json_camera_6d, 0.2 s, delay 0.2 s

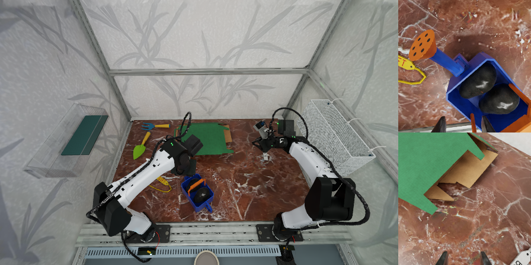R 303 50 876, -46 3 89, 77 -49 41, 30. L -59 184 758, 6 48 87, 99 4 -9, 33. Camera 882, -1 -65 -76
{"right": {"position": [0.303, 0.050, 0.876], "rotation": [-0.446, -0.872, -0.201, 0.771, -0.488, 0.409], "gripper": 0.030}, "left": {"position": [-0.059, 0.184, 0.758], "rotation": [0.082, -0.875, 0.477, 0.995, 0.042, -0.094], "gripper": 0.033}}

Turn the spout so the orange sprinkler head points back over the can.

{"right": {"position": [0.248, 0.078, 0.823], "rotation": [-0.552, -0.767, -0.328, 0.553, -0.631, 0.545], "gripper": 0.030}, "left": {"position": [-0.077, 0.164, 0.764], "rotation": [-0.200, -0.853, 0.481, 0.980, -0.166, 0.112], "gripper": 0.034}}
